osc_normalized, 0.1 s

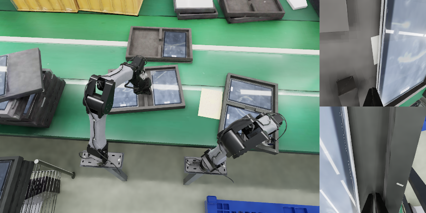R 141 -460 28, 8 0 -100, -97 23 -8, 5. L 385 52 43, 3 -47 -88, 15 -87 47, 0. Camera -195 -30 963, 47 2 -88, 6 -100 1

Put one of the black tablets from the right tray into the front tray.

[-0.008, 0.002, -0.002, -0.025, -0.111, 0.003, 1.00, -0.002, 0.000, -0.024, 0.000, 0.000, 0.000, 1.00]
